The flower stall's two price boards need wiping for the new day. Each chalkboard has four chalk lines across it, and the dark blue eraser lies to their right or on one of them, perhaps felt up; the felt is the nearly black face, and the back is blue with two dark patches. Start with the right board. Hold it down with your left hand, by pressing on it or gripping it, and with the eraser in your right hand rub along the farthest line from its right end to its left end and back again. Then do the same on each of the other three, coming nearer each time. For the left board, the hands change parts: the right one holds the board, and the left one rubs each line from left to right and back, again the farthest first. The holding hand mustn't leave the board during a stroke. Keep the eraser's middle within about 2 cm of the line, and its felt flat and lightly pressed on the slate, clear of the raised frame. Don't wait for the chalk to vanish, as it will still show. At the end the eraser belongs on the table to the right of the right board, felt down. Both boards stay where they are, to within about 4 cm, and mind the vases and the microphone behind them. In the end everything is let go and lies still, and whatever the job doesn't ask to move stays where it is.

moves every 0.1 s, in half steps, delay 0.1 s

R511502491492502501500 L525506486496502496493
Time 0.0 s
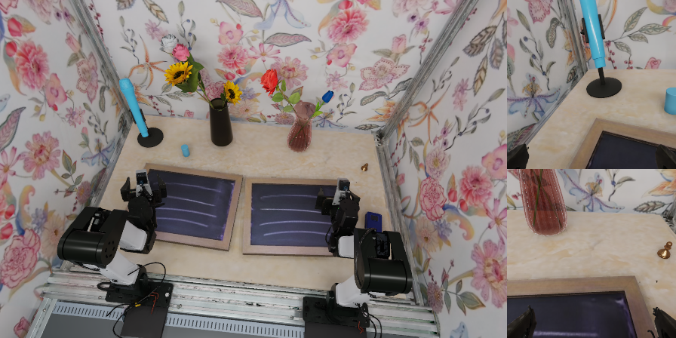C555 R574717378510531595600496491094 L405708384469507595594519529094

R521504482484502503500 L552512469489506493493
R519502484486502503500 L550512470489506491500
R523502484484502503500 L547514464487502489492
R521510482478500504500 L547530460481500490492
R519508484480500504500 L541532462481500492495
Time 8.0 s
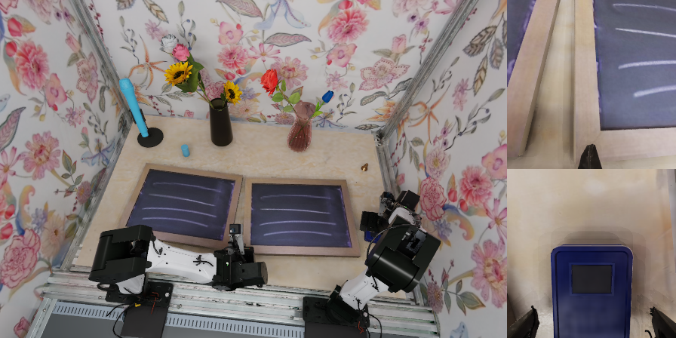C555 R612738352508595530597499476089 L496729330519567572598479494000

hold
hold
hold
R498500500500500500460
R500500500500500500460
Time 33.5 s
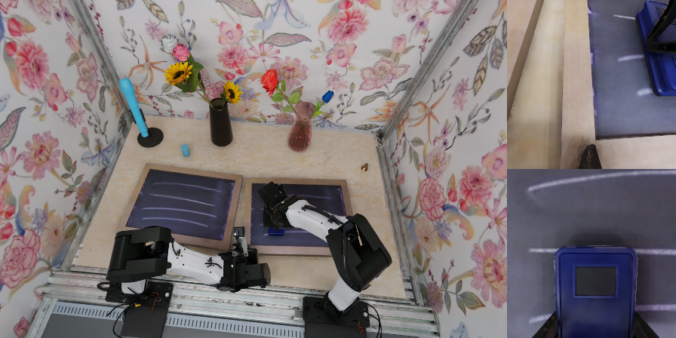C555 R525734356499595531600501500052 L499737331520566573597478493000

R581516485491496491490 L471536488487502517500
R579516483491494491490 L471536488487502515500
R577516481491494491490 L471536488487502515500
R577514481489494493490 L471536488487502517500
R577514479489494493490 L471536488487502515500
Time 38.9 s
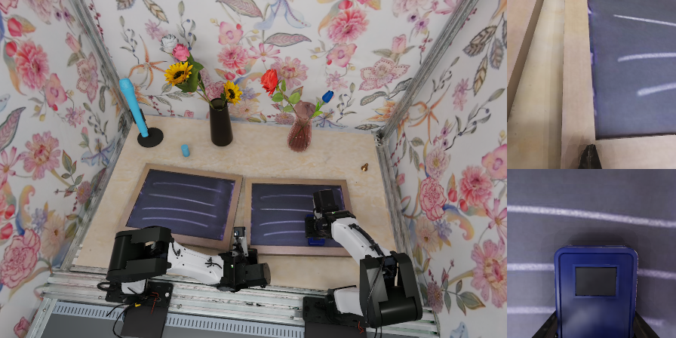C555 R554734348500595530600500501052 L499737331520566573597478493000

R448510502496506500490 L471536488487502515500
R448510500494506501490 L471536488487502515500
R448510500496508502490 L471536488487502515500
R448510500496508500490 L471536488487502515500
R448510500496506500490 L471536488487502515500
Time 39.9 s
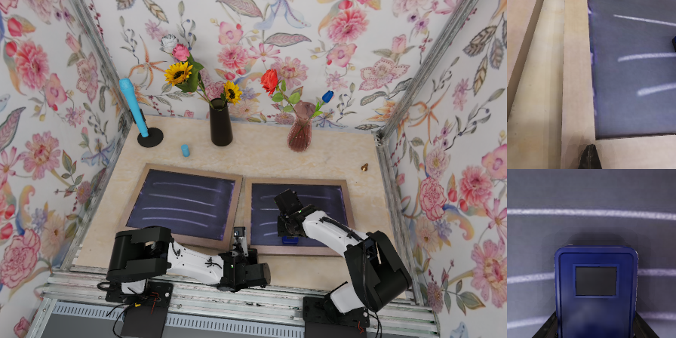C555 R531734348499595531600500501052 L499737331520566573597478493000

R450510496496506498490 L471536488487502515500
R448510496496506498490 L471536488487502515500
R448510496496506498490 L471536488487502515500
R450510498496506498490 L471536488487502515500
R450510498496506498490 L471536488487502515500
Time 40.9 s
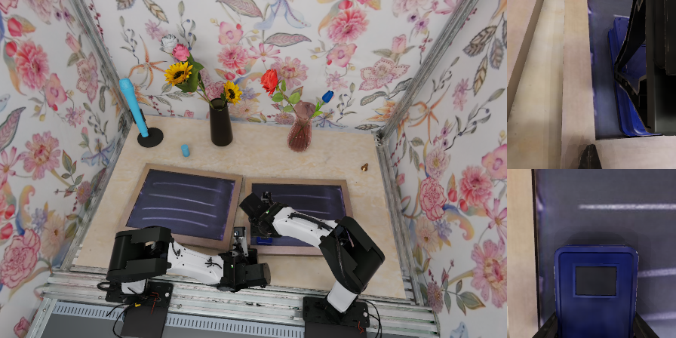C555 R511734347498595530600501501052 L499737331520566573597478493000

R554516495495500488490 L471536488487502515500
R570516494495500488490 L471536488487502515500
R584516493495500488490 L471536488487502515500
R584516493493498491490 L471536488487502515500
R578516493493496491490 L471536488487502515500
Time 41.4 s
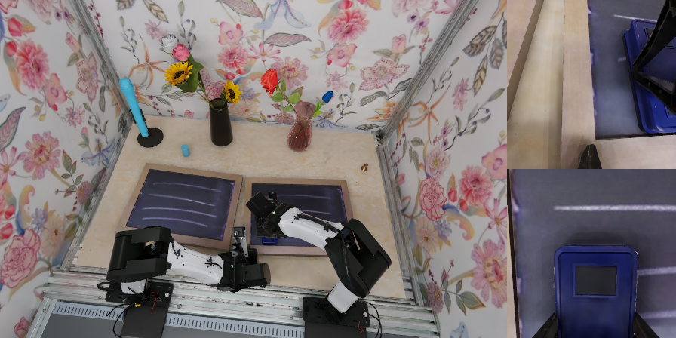C555 R519734348500595531600500500052 L499737331520566573597478493000

R572514494493496493490 L471536488487502515500
R570514494493494493490 L471536488487502515500
R572514492493494493490 L471536488487502515500
R572514492494494495490 L471536488487502515500
R570514492494494495490 L471536488487502515500
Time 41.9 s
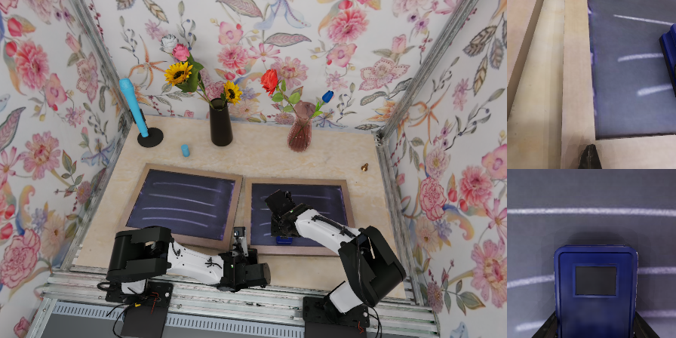C555 R530734348501595530600499500052 L499737331520566573597478493000

R567514490494494495490 L471536488487502515500
R565514490494494495490 L471536488487502515500
R565514490494494495490 L471536488487502515500
R565514488494494495490 L471536488487502515500
R563514489494494497490 L471536488487502515500
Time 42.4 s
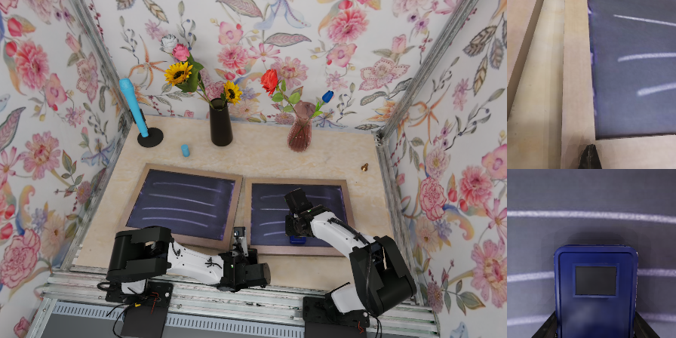C555 R543734349501595530600499499052 L499737331520566573597478493000

R563514487494492497490 L471536488487502515500
R563512487494492497490 L471536488487502515500
R563512485494492497490 L471536488487502515500
R561512485494492497490 L471536488487502515500
R559512485494492499490 L471536488487502515500
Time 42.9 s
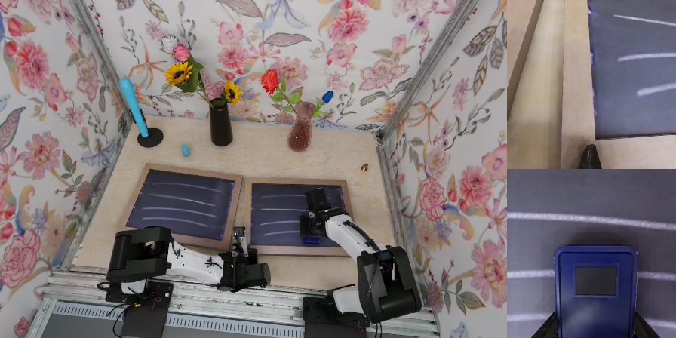C555 R554734349501595530600499499052 L499737331520566573597478493000

R557512485494492499490 L471536488487502515500
R557512483494492499490 L471536488487502515500
R557512483494492499490 L471536488487502515500
R557512483494492499490 L471536488487502515500
R553512483494494499490 L471536488487502515500
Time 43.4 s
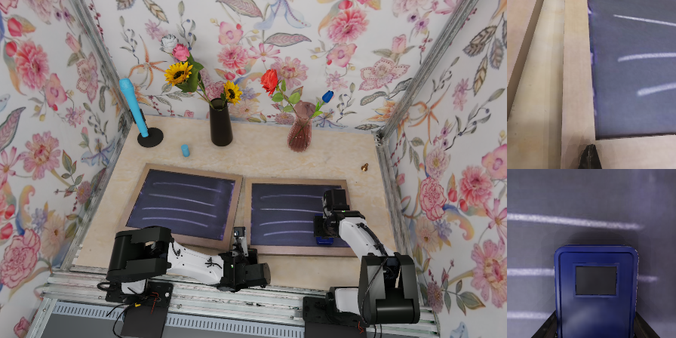C555 R565734348501595530600499498053 L499737331520566573597478493000

R547510484496496498490 L471536488487502515500
R528500494 L473532490487502515500
R512490501498496500490 L475530490489502515500
R503484508 L475530492489502513500
R501480512 L477528492489502513500
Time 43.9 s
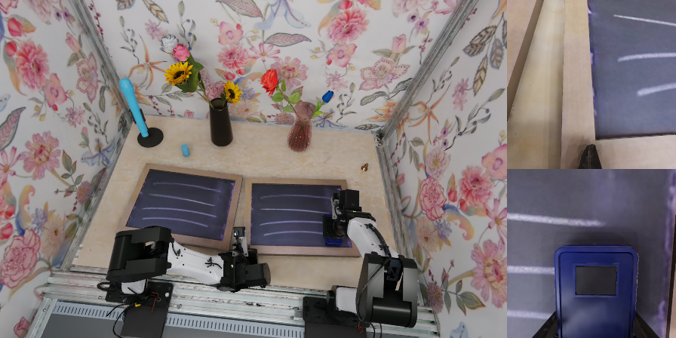C555 R572734347502596529600499498052 L499737331520566573597478493000

R502478518502496502490 L477526492489502513500
R501480516 L477526494491502513500
R501482514 L479524494491502511500
R499482514502498502490 L479522494491502511500
R499484514 L480522496491502511500
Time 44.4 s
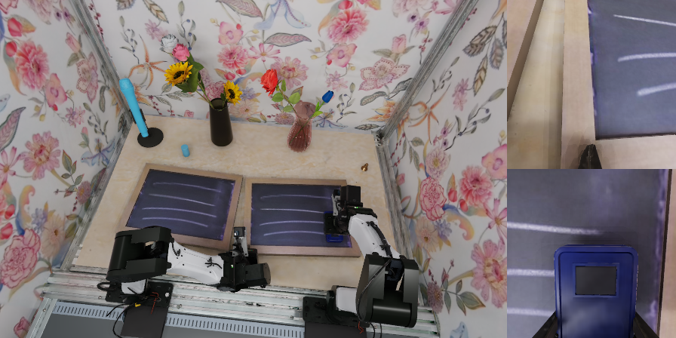C555 R572731349502595530600498499052 L499737331520566573597478493000

R499490512 L479522494491502511500
R499492510 L479522494491502511500
R499494510 L479522494491502511500
R499494508 L479522494491502511500
R499494508 L479522494491502511500
R499494510 L479522494491502511500
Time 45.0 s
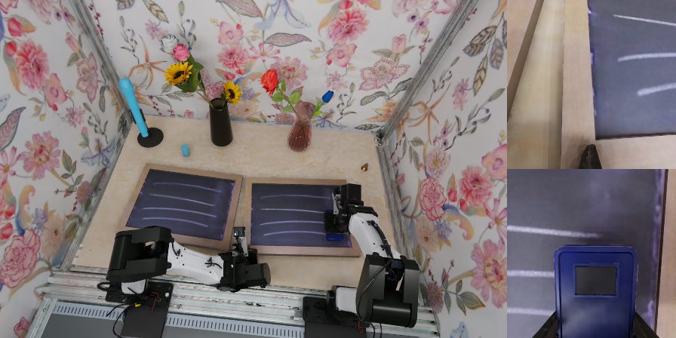C555 R572730350502595530600498499052 L499737331520566573597478493000

R499496508 L479522494491502511500
R498500504 L479522494491502511500
L479522494491502511500
L479522494491502511500
L479522494491502511500
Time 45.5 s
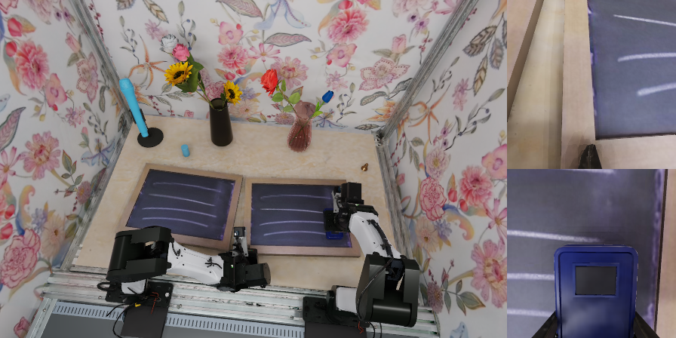C555 R571729351501595531600499499052 L499737331520566573597478493000

L479522494491502511500
L479522494491502511500
L486496499495500506500
L494470504498498502500
L492454499
L491440493
R486484503 L484424495498500498514
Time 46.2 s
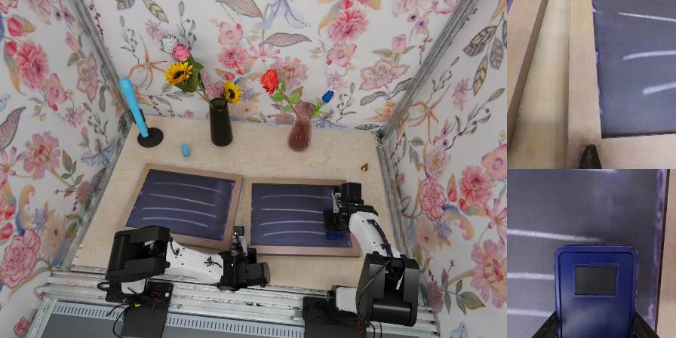C555 R571729351501595531600499500052 L497736331517568572598483493000

R470466505 L480412498497500492507
R442468507500502500490 L461424511493502493509
R424478506500506500490 L444444525492502497500
R440492499500510500490 L446466527492502501505
R442496499498514498490 L446474527490506503509
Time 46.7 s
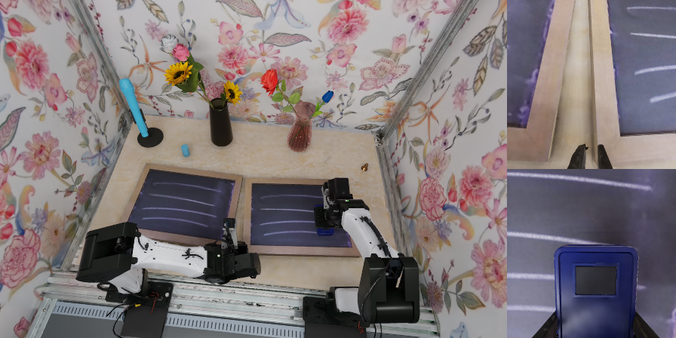C555 R559725353498595531600501505052 L486727334515572568599484495012

R440498503500516498490 L448474527490508501509
R446498505500514496490 L458472524492508499505
R444500507500516498490 L456468526492508499509
R441498509502518496490 L454470526492510501509
R449498508502514496490 L458474524494510499505
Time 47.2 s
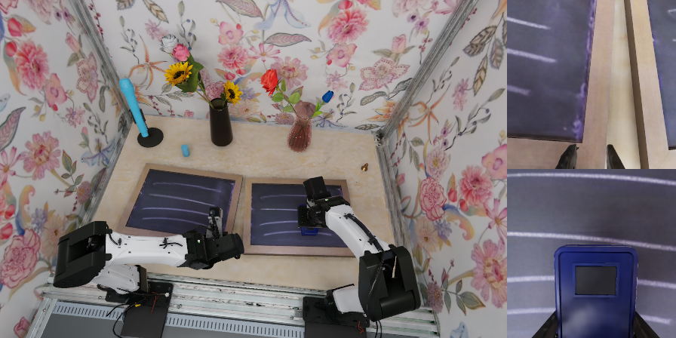C555 R548726353498595530600501502052 L476726338512578562599488495026

R445498509502514498490 L454472524494510499509
R443498509502516496490 L452474526492512501509
R451498508502514496490 L460474524494510501505
R442498507502514496490 L456472524494512501509
R442498507502516496490 L452474526492514501509
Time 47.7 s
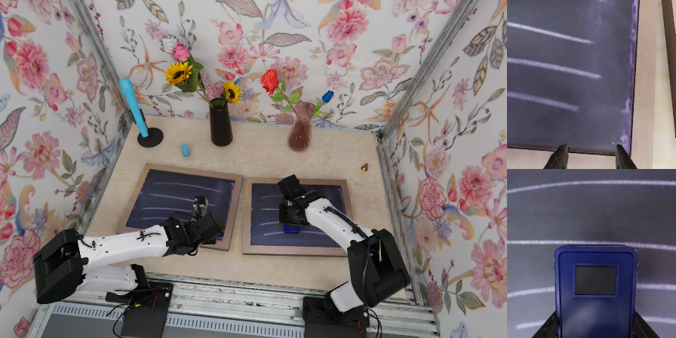C555 R533726355499596530600501500052 L463725344510583556600492495038

R450498506502512496490 L458474526494512501505
R444500507502512496490 L456474526494514501509
R442500507501514494490 L452474526492516501509
R450500506501512494490 L460472525496512498505
R444500505502512496490 L458466528498514498509
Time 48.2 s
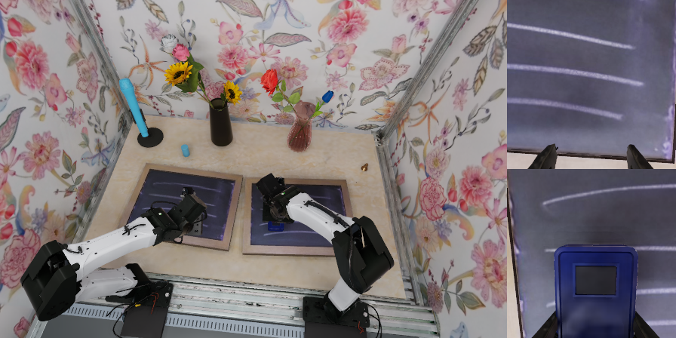C555 R519726357499596529600502497052 L450725348506588547600495495053

R446500505501512494490 L461462531498518500509
R454500504501512494490 L467460535502514498505
R446502503503510494490 L465456541502516498509
R444502503501512492490 L459458542500516500509
R454502504501510492490 L465460541502514500505
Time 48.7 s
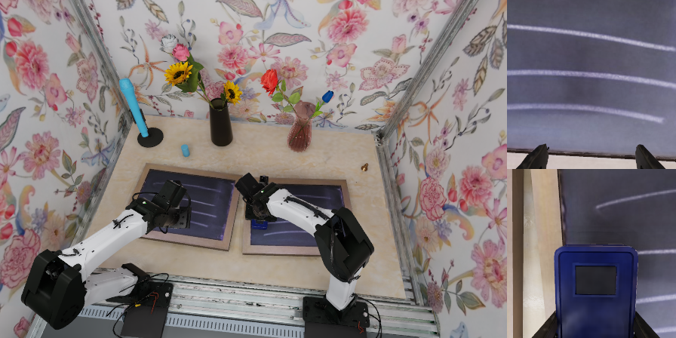C555 R506726359499596529600503495052 L438724352505592538600498493067

R446502505501510494490 L461462541502516500509
R448502502501512492490 L455464542500516502509
R456502502501510492490 L459464542502514502505
R448502502503510492490 L456462544502514502509
R448504500501510490490 L452462544502516504509
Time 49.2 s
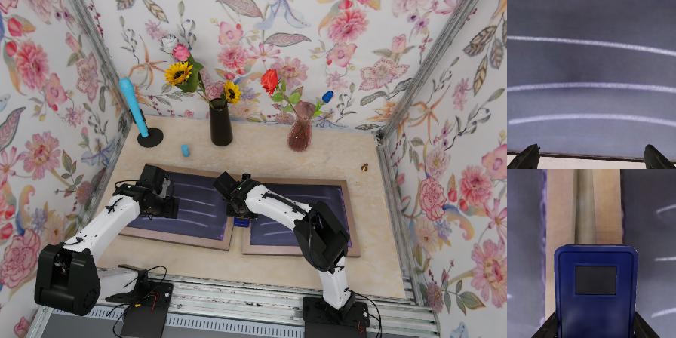C555 R491726361499596529600504493052 L427723357503595531600500491079

R458504502501510490490 L457462542504512502505
R450506500501508492490 L479466532508512501500
R452506498501510490490 L500470522510512499500
R464504501501508490490 L506470520512510499500
R468508499501508490490 L506470522512506499500
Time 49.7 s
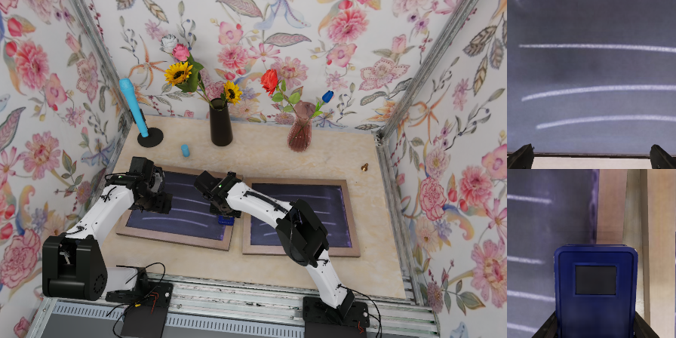C555 R477726363499596529599504490052 L420722360502597526599501486086

R478508496501508488490 L504468524514502499500
R488508497501506488490 L504468526514502499500
R486512495503504488490 L504472522514502497500
R488512495501504488490 L503480516510502497500
R488512497503504490490 L503488510508500499500
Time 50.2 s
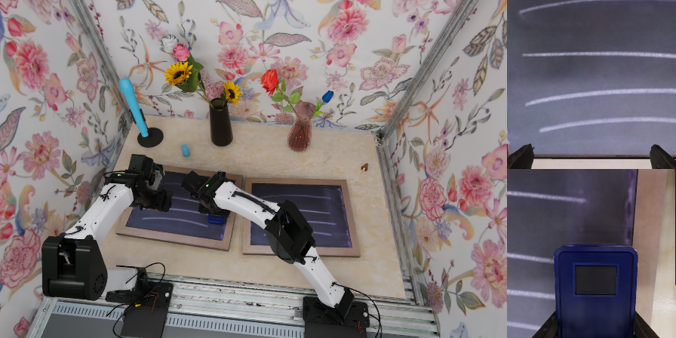C555 R470727363499596529599504489052 L420719362503596528599501484086

R498518496503504490490 L501490508506500499500
R507522493503504490490 L501492506
R508526497503504490490 L500496504
R510530497503504490490
R510528497503504490490
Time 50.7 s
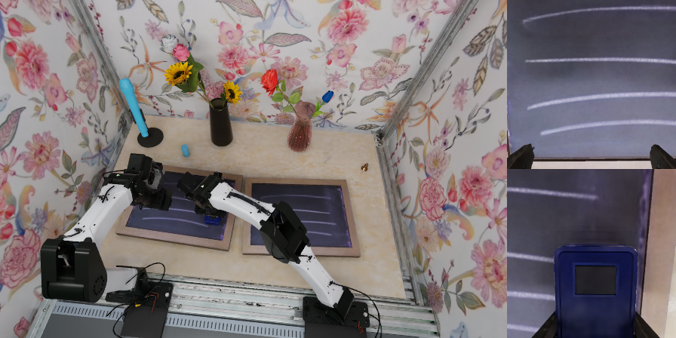C555 R467729363500596528599503489052 L421718363504595531599501484086

R510526497503504492490
R510528497503504492490
R512530495503504490490
R512526495503502490490
R512522495503502490490
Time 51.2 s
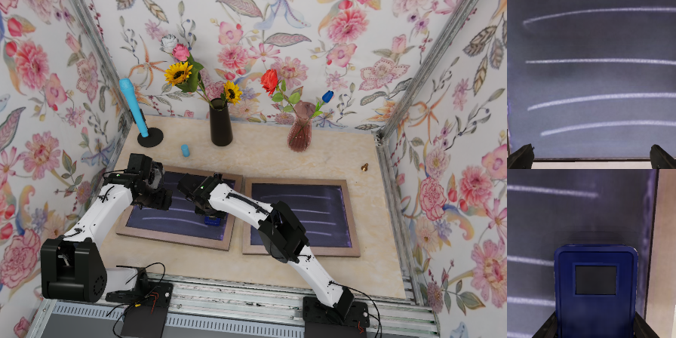C555 R467731363500596529599503488052 L421718363504595531599501484086

R512520495503502490529
R512518495503502490529
R512518495503502490525
R512518495501502492500
R510514495501502494500
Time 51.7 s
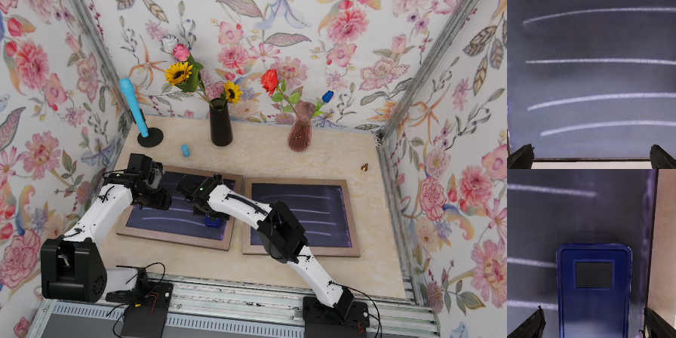C555 R467732363502595530599501488079 L421718363504595531599501484086

R506508499
hold
hold
hold
hold
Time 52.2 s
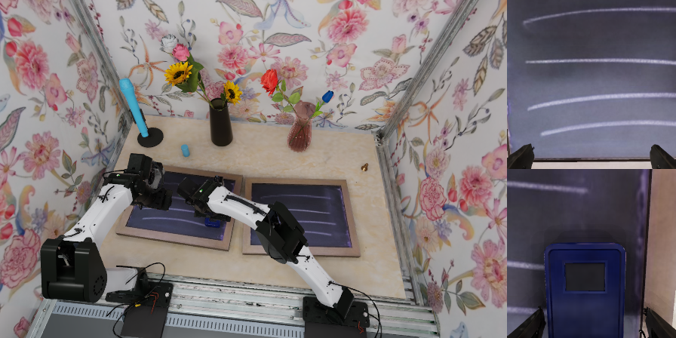C555 R468734363505595530599499487080 L421718363504595531599501484086

hold
R499484494
R499470490
R498448482
R496424480
R496410474 L528504498
R501404470506500505500 L558508493
R508418473506502505500 L558508493
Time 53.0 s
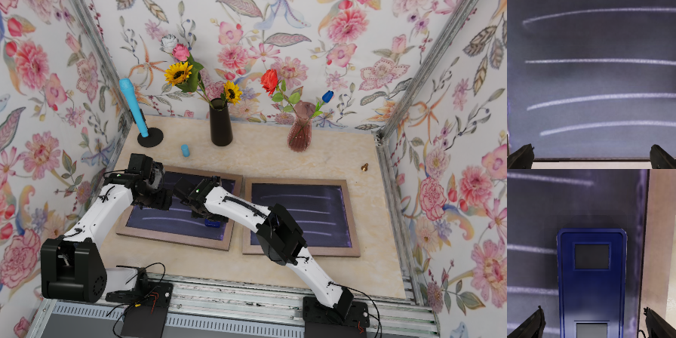C555 R467729360505595530599498488080 L423718363504595531599501483086

R519434462519502508478 L562512493
R528456451531504511478 L562516493500490500500
R524468458529502512488 L552516494498490502500
R505468465538502521480 L558520493498490500500
R496470474547504528480 L560522493496488502500
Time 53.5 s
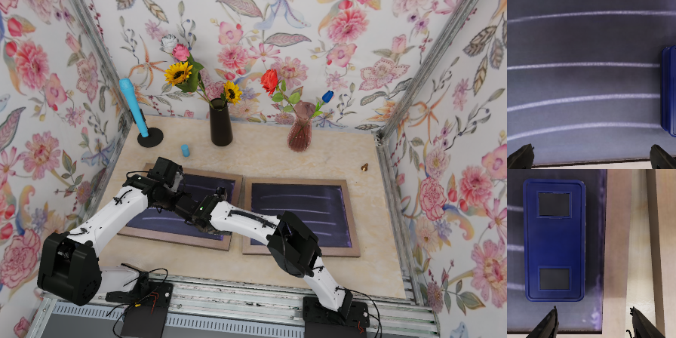C555 R473726347506592539599498489048 L438719361507595531598500480086

R502474482540506525490 L550518496498490502500
R500472476542504526481 L558514497500490502500
R496472478547506532481 L562512501500490502500
R502472482540506527490 L552512502500490502500
R500470478540506527480 L556514501500490502500
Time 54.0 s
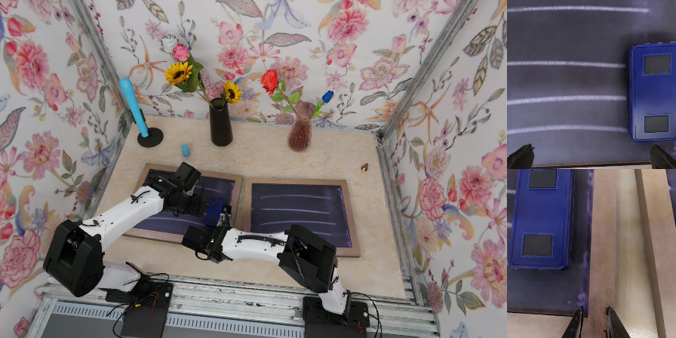C555 R478729338501583556599505491020 L451721359506595530598500480086

R495468484541506529480 L550514500500490502500
R504472478540506525495 L552514500500490504500
R499468488530506522500 L534512499500492504500
R490462505520506520500 L524512502500492504500
R489458515514506519500 L518512502500492504500
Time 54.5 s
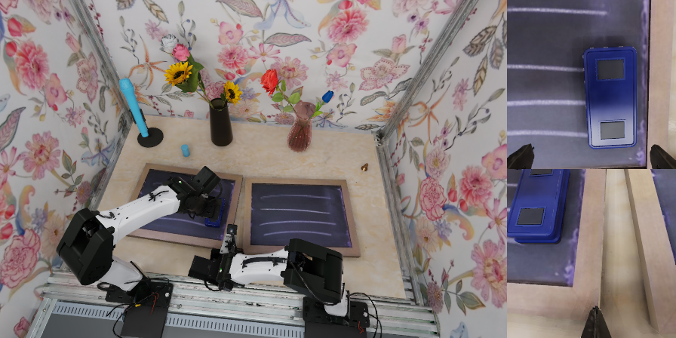C555 R480731330496571570599513493000 L461722358507595530598499482086

R493462515509506515500 L524512502500494504500
R499466512507504511500 L522514500500496504500
R501470510507504509500 L518512500501496506500
R501474508505502508500 L514512501501496506500
R501486506 L514512501501496506500
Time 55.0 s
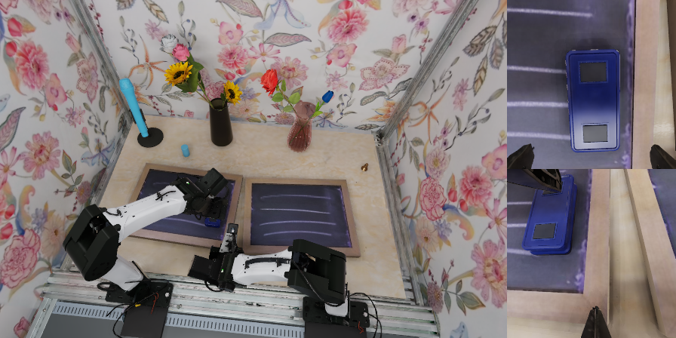C555 R479727332493568573598520492000 L466722357507595531599498483086

R502496504 L512514501499496506500
L508514501499496506500
L502512500499496506500
L498512500501498506500
L496512500501498506500
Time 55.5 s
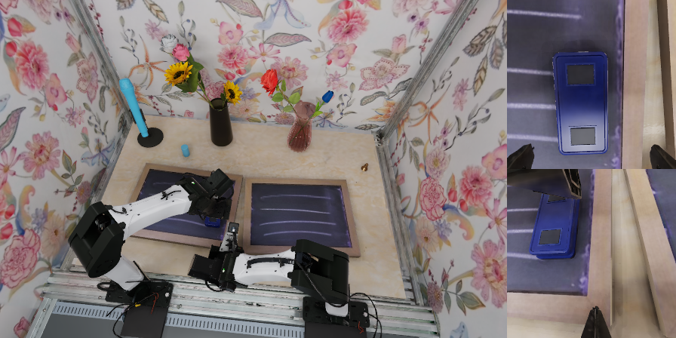C555 R479726332492567574597521492000 L469722357507595531599498484086

L496512500501498506500
L496512498499498506500
L496512498499498506500
L496508498
L496504500
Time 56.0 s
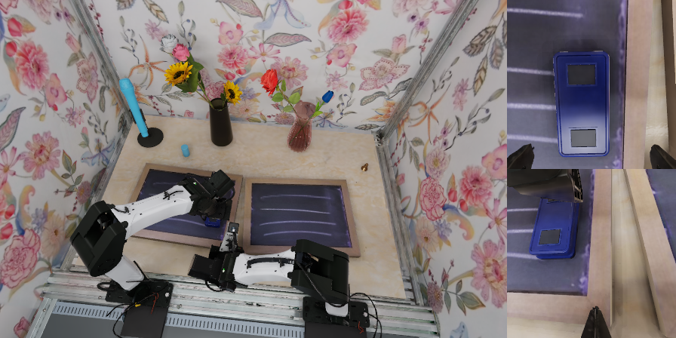C555 R479726332492567574597521492000 L469723357505595531599500485086

hold
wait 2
L494514504
L491530513
L491542517
L490550519
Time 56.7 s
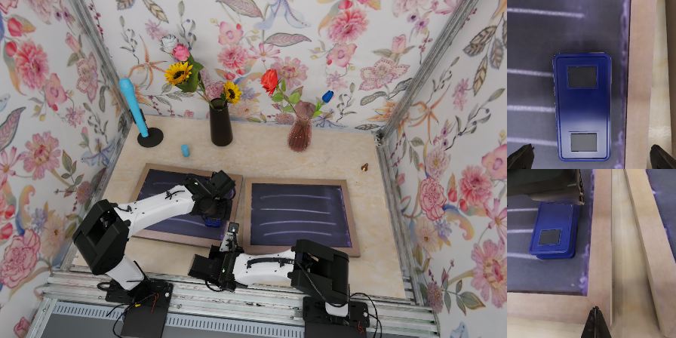C555 R479726332492567574597521492000 L469726359504595531599501485086

L491540515
L497532514
L501528512
L499528510
L497530506
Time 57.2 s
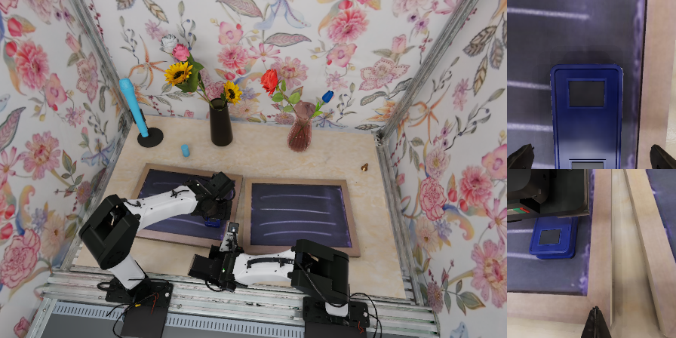C555 R479726332492567574597521492000 L468731361503595531599501486086

L496524504
L496524504
L496524504
L494524504
L494520503
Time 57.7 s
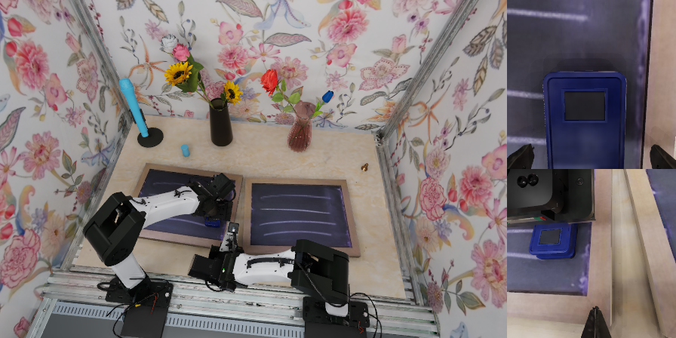C555 R479726332492567574597521492000 L468735362503595532599501486086

L494514501
L494512499
L494512497
L494512497
L494512497
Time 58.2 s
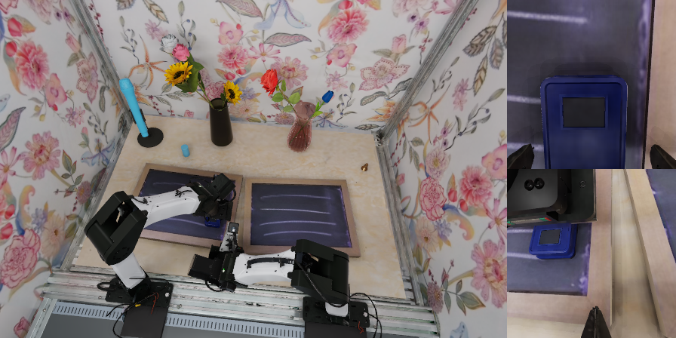C555 R479726332492567574597521492000 L469735363503595532599501486086

L496510496
L498506498
L500502498
hold
hold
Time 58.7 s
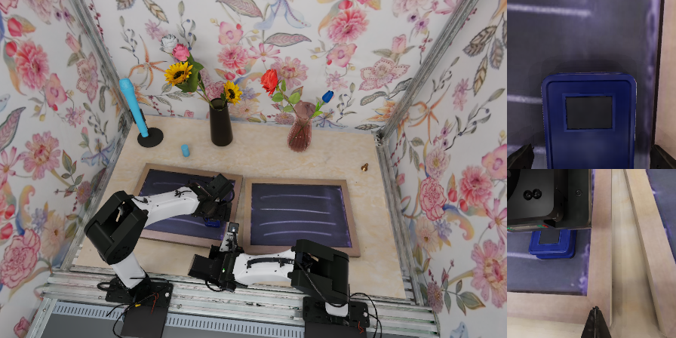C555 R479726332492567574597521492000 L468737362504595531599501485086

hold
L500500500500498500460
L500498500500498500460
L500500500500498500460
L500498500500498500460
